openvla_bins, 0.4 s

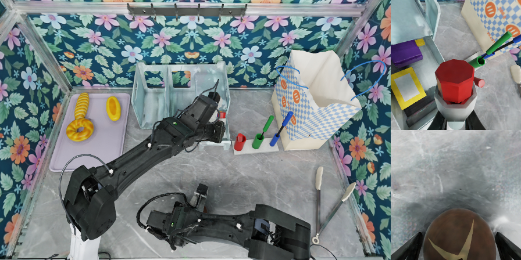R 3 284 802, 19 6 98, 92 33 -20, 92. L 82 -3 787, 56 -3 83, 82 20 -54, 21. Camera 853, 1 -53 -85

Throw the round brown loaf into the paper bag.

128 128 128 128 128 128 254 142 118 142 120 108 114 29
